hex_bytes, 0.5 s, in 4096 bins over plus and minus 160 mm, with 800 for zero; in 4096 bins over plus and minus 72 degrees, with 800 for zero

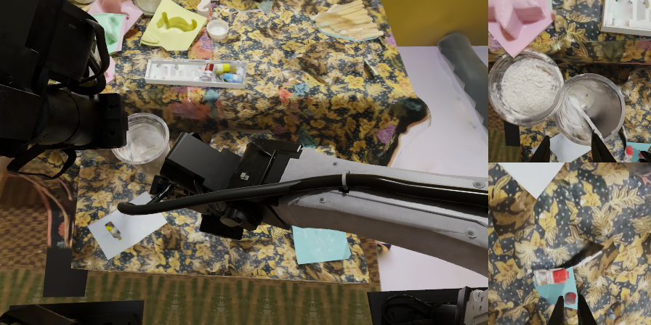R -37 513 125, -24 96 12, 19 -7 98, 11. L -194 383 217, -4 90 43, 100 1 7, 35. Camera 562, 2 92 39, 100 -2 0

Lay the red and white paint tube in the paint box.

7E284974277AA0187CF0C8008008008008008009C5
